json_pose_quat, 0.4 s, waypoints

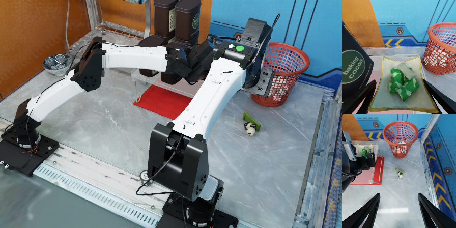R 266 -322 280, 68 -4 -73, -3 -100 2, 77. L 463 -140 157, 89 0 -45, -1 -100 -3, 93. Camera -437 -434 807, 66 32 -68, 44 -90 0
{"right": {"position": [0.266, -0.322, 0.280], "rotation": [0.017, 0.931, -0.011, 0.365], "gripper": 0.077}, "left": {"position": [0.463, -0.140, 0.157], "rotation": [0.010, -0.851, 0.013, -0.525], "gripper": 0.093}}

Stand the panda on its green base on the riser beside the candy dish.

{"right": {"position": [0.275, -0.322, 0.261], "rotation": [0.040, 0.924, -0.050, 0.376], "gripper": 0.078}, "left": {"position": [0.417, -0.165, 0.227], "rotation": [-0.054, -0.858, 0.054, -0.507]}}
